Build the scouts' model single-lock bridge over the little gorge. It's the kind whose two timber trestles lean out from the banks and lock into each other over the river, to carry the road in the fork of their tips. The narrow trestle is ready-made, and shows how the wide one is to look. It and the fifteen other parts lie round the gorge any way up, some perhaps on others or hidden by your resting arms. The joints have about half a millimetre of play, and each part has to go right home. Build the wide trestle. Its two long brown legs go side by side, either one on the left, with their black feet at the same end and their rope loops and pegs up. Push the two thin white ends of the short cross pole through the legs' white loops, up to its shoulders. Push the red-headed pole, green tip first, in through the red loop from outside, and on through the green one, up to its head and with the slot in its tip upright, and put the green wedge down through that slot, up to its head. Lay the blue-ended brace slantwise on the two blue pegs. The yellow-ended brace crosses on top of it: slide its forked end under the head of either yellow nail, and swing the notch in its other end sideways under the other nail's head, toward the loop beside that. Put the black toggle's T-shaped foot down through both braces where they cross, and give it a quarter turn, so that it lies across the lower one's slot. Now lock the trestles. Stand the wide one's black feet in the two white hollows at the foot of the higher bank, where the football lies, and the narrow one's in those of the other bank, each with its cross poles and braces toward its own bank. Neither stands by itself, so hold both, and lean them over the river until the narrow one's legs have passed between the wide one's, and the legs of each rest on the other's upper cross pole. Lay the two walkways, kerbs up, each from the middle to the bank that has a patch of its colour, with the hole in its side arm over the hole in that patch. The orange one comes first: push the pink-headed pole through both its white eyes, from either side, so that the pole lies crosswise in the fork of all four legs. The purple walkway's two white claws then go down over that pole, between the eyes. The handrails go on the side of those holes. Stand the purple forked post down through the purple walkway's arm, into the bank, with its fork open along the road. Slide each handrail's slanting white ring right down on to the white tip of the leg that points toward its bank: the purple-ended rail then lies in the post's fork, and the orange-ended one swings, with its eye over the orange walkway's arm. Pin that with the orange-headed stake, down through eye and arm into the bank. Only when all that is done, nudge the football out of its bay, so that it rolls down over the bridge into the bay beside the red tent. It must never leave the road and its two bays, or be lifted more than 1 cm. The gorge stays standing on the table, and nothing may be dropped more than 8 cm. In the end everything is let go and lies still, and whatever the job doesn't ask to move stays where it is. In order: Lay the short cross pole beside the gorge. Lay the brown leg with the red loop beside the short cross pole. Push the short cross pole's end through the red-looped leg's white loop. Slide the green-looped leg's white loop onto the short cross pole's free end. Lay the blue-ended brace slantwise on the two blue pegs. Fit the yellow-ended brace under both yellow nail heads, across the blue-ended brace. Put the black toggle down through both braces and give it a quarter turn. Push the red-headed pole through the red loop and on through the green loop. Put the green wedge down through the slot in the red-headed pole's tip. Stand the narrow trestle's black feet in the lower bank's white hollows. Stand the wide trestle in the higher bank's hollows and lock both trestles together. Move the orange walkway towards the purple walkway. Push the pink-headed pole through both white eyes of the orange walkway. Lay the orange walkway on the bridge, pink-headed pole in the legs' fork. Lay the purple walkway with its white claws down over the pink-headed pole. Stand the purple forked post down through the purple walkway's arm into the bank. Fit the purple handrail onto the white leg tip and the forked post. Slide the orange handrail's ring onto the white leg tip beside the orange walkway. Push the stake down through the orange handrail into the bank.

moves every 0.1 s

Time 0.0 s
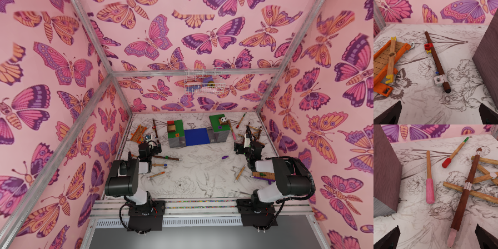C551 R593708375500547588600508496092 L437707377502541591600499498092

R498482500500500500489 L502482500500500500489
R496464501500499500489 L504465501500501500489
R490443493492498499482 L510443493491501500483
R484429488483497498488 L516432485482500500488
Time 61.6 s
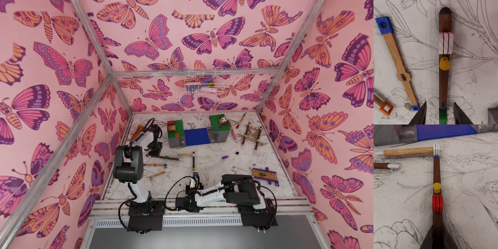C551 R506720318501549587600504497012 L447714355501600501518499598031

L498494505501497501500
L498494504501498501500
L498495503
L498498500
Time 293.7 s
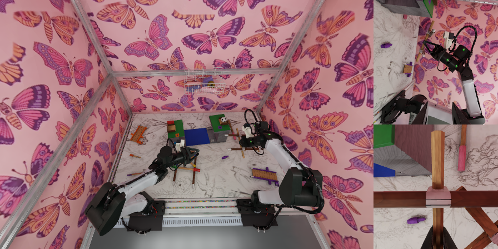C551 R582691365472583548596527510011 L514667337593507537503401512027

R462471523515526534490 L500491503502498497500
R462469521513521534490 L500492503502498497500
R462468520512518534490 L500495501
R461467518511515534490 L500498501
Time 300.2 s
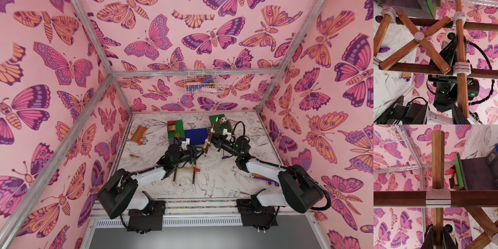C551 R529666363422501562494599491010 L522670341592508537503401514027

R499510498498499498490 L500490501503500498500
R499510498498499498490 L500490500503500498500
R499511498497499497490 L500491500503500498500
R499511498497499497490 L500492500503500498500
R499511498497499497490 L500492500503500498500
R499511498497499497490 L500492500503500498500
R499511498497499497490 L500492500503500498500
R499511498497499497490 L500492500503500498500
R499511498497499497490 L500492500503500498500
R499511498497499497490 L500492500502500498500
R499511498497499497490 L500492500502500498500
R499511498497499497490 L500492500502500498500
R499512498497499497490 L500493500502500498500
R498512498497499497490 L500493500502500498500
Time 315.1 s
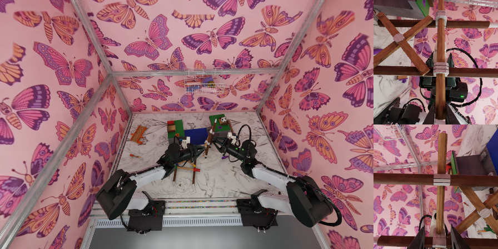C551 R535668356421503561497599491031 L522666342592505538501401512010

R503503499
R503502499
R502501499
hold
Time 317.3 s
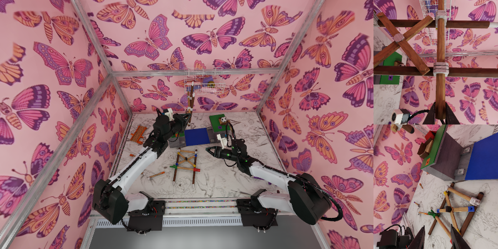C551 R526684348416534543551576540031 L502630373565503576509400497011

R490535480527474465500 L482517511496492507490
R490535478527471466500 L489512507497495505490
R491534477527469468500 L493508504498497503490
R492534476526467470500 L495506503498498502490
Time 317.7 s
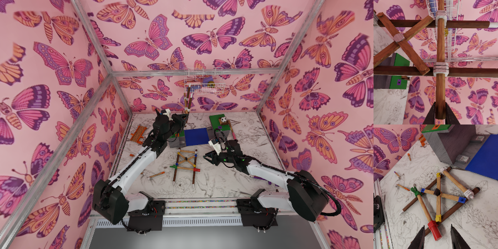C551 R523692341419549530554544572031 L499633374562508578513401499011

R492535475525466472500 L495504503
R492536475524466474500 L496504502
R492536477521468477500 L496503502
R492535481518471480500 L498501501
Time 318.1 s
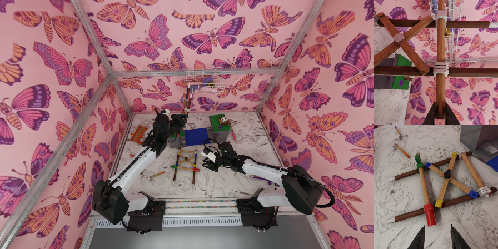C551 R521702334424562517533515593031 L498634375561509579514401501011

R492532486514476484500
R492529489511480487500
R495520493507487492500
R497511496504492495500
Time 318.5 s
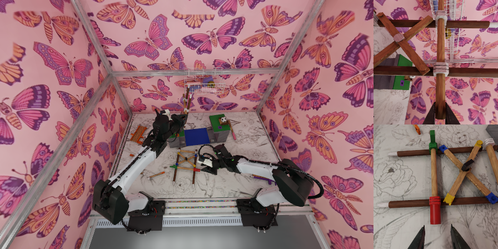C551 R519709331428569510516502599031 L498634375561510579515401501011

R498505499502496497500
R498504499501498497500
R498504499
R498504499
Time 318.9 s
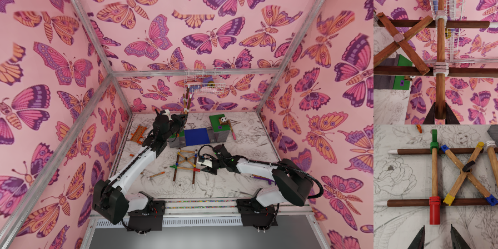C551 R519709331429569510514499599031 L498634375561510579515401501011

R498504498
R500504498
R501503498
R501502499
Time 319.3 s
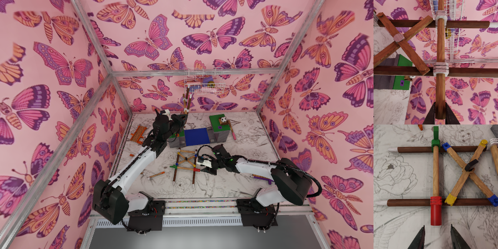C551 R518710330430571509513500599031 L498634375561510579515401501011

hold
hold
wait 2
R497507499
R495514498499500500500
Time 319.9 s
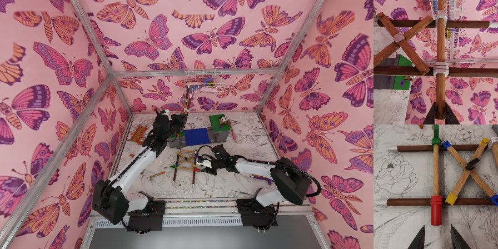C551 R518711330430571509513500599031 L498634375561510579515401501011

R495514498
R494513499
R494511500
R494512500
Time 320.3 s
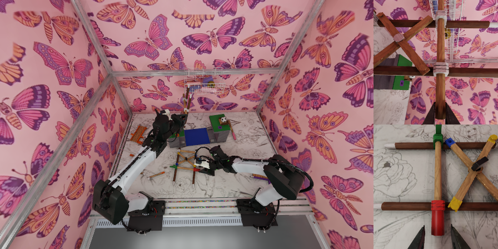C551 R516715330431571508512500599031 L498634375561510579514401501011

R495512500
R498508500
R497506500
R496506501501501501500
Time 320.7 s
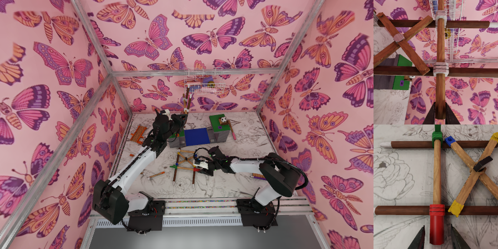C551 R514717331430571508512500599031 L498634375561510579514401501011

R495507501
R495506501
R496502502
R497500502
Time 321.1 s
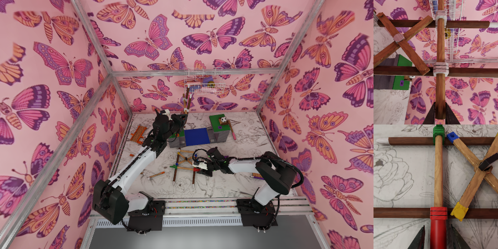C551 R513719331431572508512500599031 L498634375561510579514401501011

R498498502501502502500
R498498502
hold
hold
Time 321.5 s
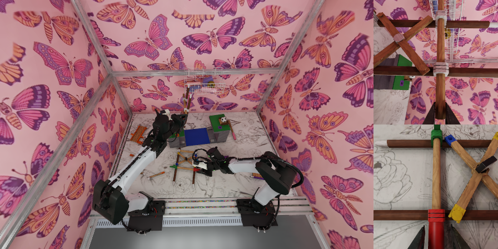C551 R513718331430571509512499599031 L498634375561510579514401501011

hold
hold
R501502498
R502503497
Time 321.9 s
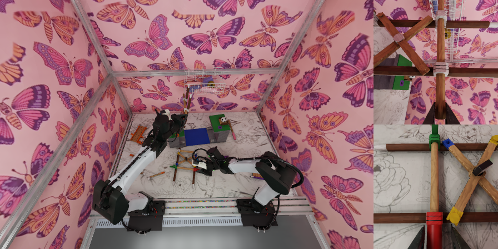C551 R512718332430570510513499599031 L498634375561510579514401501011

R503503497
R503503498
R501501499
hold
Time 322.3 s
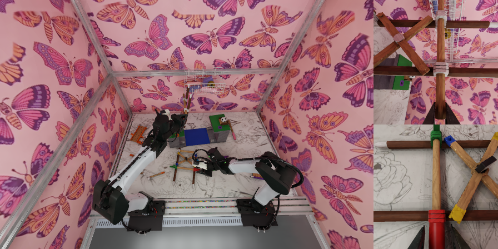C551 R513719331430571510513499599031 L498634375561510579514401501011

R501500500500500500468
R500500500500500500468
R500500500500500500484
R500500500500500500484
R500499500500500500484
R499490502501500501490
R497481503502500502490
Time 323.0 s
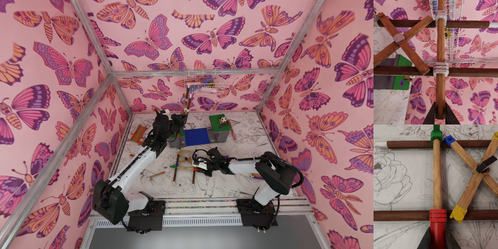C551 R513718331430571510513499599016 L498634375561510579514401501011

R498473503
R497466503
R496464503501499502490
R496466503500499502490
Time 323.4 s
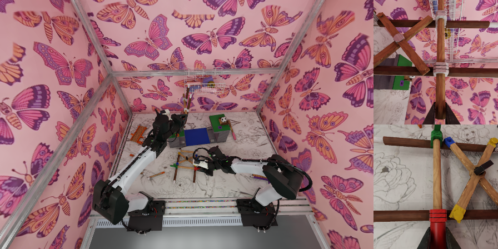C551 R514713330431572510514500599016 L498634375561510579514401501011

R496475502
R496481502
R495483503501499503490
R493482505502499504490
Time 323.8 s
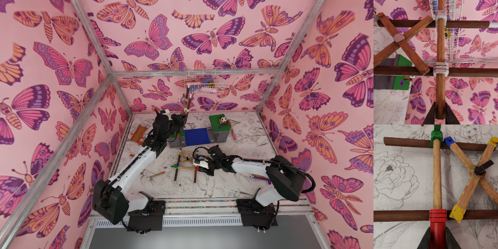C551 R515712329433574508514502599016 L498634375561510579514401501011

R492480506503499505490
R491480506503499505490
R492482505503499505490
R494488503502499503490
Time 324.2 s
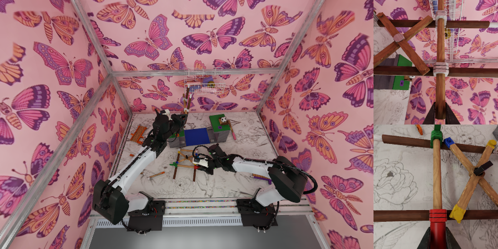C551 R513708331431572510514500599016 L498634375561510579514401501011

R497494501
R498498499
hold
hold
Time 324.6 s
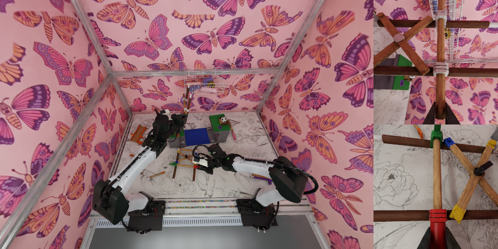C551 R513707331430571509513500599016 L498634375561510579514401501011

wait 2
R502495503501501501490
R504490505
R505485504
R507482502
R508481500
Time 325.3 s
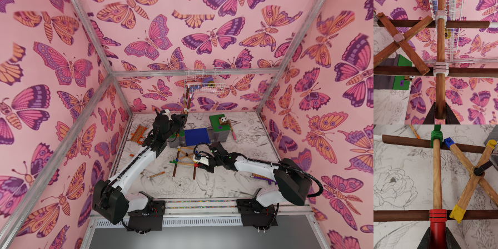C551 R514702332429570511514499599016 L498634375561510579514401501011

R510483497
R510483495500498499490
R509484494500497500490
R506483491500495501490
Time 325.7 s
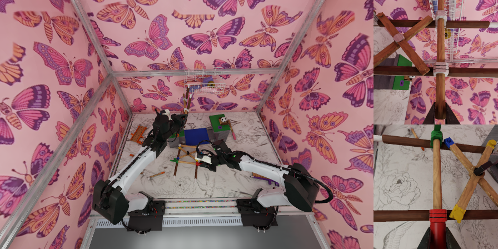C551 R516696331428568511513499599016 L498634375561510579514401501011

R503483490501493503490
R501482489501492504490
R501481489501492505490
R504474489500493505490
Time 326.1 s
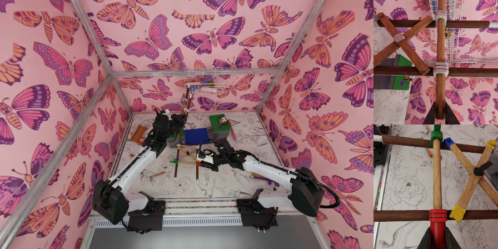C551 R516690328424565507507499600016 L498634375561510579514401501011

R507468488499493505490
R516466492491502501490
R524468495483510497490
R529483500473519491490
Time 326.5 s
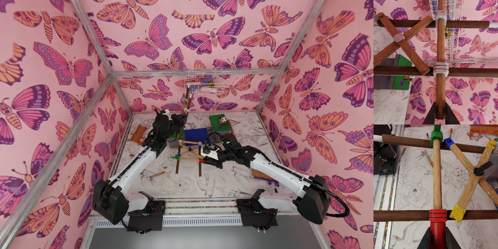C551 R520676328422562506511504599016 L498634375561510579514401501011

R530497502466526487490
R530507503462530486490
R529511505460533486490
R528511509460535487490
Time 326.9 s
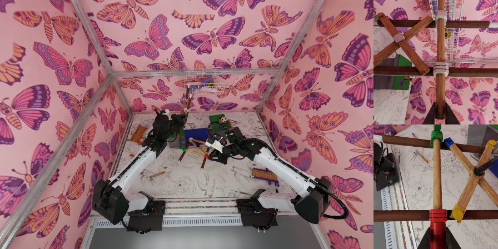C551 R527671330428570506538531587016 L498634375561510579514401501011

R526508510461537489490
R523505511462538491490
R520503511463538493490
R517500513463538496490
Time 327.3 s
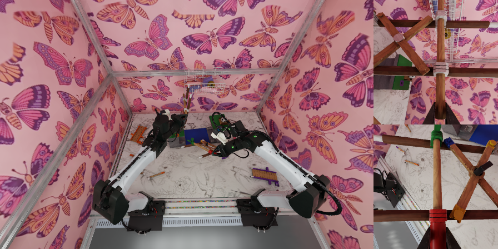C551 R533668335433574507565554554016 L498634375561510579514401501011

R515499515463539498490
R512496517463538502490
R508493518464538506490
R504487521465537511490
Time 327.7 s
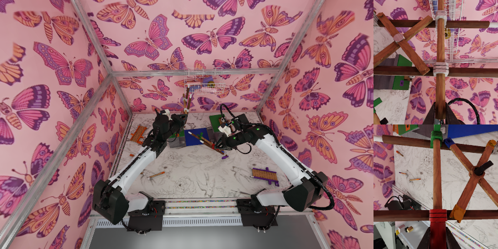C551 R536663342433574510574566508016 L498634375561510579514401501011

R500483523466536514490
R497474530468534520490
R495468536471533524490
R495454544481527530490
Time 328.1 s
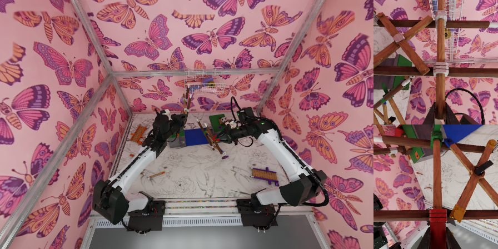C551 R537653351424563517555576465016 L498634375561510579514401501011

R495441548492523534490
R496441549508516532490
R497445548520510527490
R497457539532507516490
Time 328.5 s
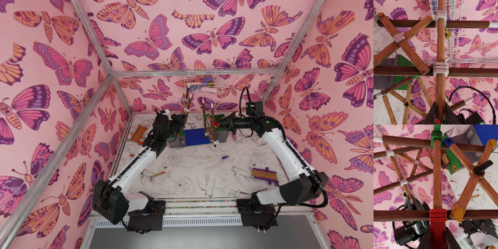C551 R536638364414538534525589462016 L498634375561510579514401501011

R497467532538507507490
R501481526538510499490
R506491526536514494490
R510500524530515490490
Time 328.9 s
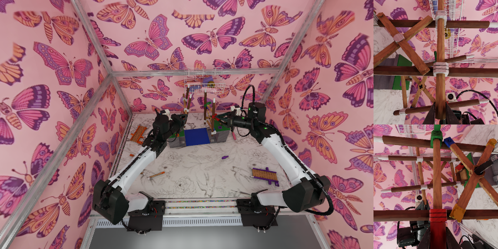C551 R536634370416525549521597488016 L498634375561510579514401501011

R512505524524516489490
R511503520518513491490
R508501515513510493490
R506499511510507496490
